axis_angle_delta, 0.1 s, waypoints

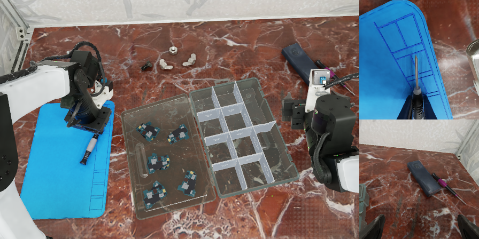R 386 -289 100, 90 -16 -40, -10 -98 18, 93. L 344 258 15, -1 0 -100, -29 -96 0, 13. Camera 5 -9 726, 46 6 -89, 1 -100 -6

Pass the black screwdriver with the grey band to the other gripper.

right position: 0.0 0.0 0.0
left position: -0.1 0.0 0.2; rotation: -0.64 -0.41 0.65 0.5; gripper: 0.0
